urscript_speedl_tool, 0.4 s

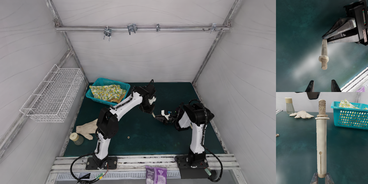R 150 825 432, -99 10 14, 14 -6 99, 10. L 90 724 418, 32 95 -1, 81 -28 -52, 23. Camera 882, 0 76 65, 100 -1 0

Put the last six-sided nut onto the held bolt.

speedl(in_tool([0.000, 0.000, 0.000, 0.00, 0.00, 0.00]), a=5) # right
rq_move(255) # right
speedl(in_tool([-0.134, -0.053, 0.009, 0.18, -0.11, -0.07]), a=5) # left
rq_move(190) # left
